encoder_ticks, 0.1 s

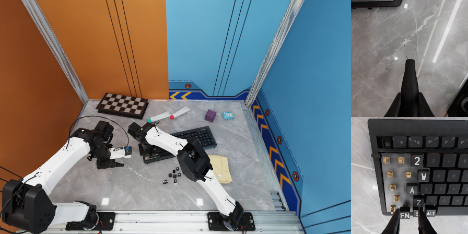R joints 52 136 120 -66 6 36, 313 72 44, 14 1 -99, 26 -96 2, 26. L joints -14 75 61 -69 5 61, 217 232 127, 3 -10 -99, -97 -24 -1, 23. Camera -124 -59 885, 64 0 -77, 0 -100 0
2641,3598,3412,1293,2116,2460,26,1884,2906,2744,1258,2110,2743,23

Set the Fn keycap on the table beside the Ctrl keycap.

2651,3592,3415,1290,2119,2476,26,1885,2906,2744,1258,2110,2743,0
